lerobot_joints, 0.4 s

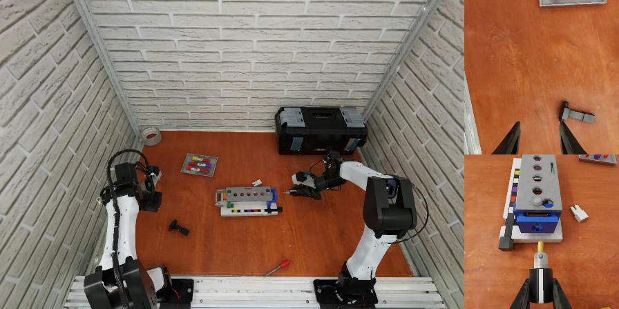R joints -1 109 70 -50 -50 -93, 342 -181 78, 2 77 -64, 100 2 6, 21. L joints 19 68 55 -54 12 28, 263 358 147, 42 -7 -91, -20 -98 -1, 39. Camera -118 80 895, 62 0 -78, 0 -100 1
{"right_j1.pos": -0.9, "right_j2.pos": 108.9, "right_j3.pos": 70.3, "right_j4.pos": -49.7, "right_j5.pos": -50.4, "right_j6.pos": -93.5, "right_grip.pos": 23, "left_j1.pos": 19.5, "left_j2.pos": 68.0, "left_j3.pos": 54.7, "left_j4.pos": -54.0, "left_j5.pos": 12.3, "left_j6.pos": 28.2, "left_grip.pos": 42}

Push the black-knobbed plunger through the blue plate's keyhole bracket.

{"right_j1.pos": 0.6, "right_j2.pos": 111.5, "right_j3.pos": 70.2, "right_j4.pos": -49.0, "right_j5.pos": -50.0, "right_j6.pos": -91.6, "right_grip.pos": 0, "left_j1.pos": 19.7, "left_j2.pos": 67.8, "left_j3.pos": 52.8, "left_j4.pos": -55.5, "left_j5.pos": 11.2, "left_j6.pos": 28.0, "left_grip.pos": 43}
